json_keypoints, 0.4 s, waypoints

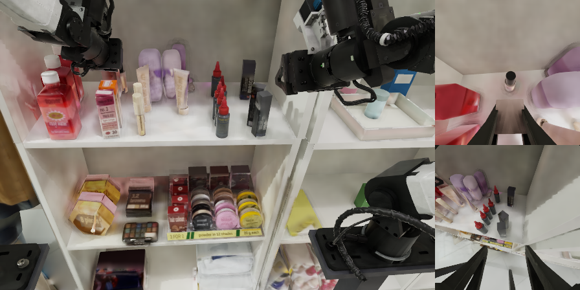R 260 -212 177, 81 17 -56, 21 -98 0, 60. L 481 175 113, 82 -6 -58, -7 -100 0, 29. Camera -257 2 420, 79 -12 -61, -10 -99 5
{"right": {"points": [162.8, -232.2, 244.5, 251.6, -172.5, 176.9, 268.2, -251.2, 177.0]}, "left": {"points": [383.3, 182.7, 181.8, 479.4, 151.0, 112.8, 483.0, 199.9, 112.8]}}

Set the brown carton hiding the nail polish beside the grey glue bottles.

{"right": {"points": [163.2, -233.5, 245.3, 251.5, -172.8, 178.0, 268.9, -251.1, 177.9]}, "left": {"points": [345.9, 174.8, 208.3, 458.9, 145.3, 172.9, 461.6, 189.8, 172.6]}}
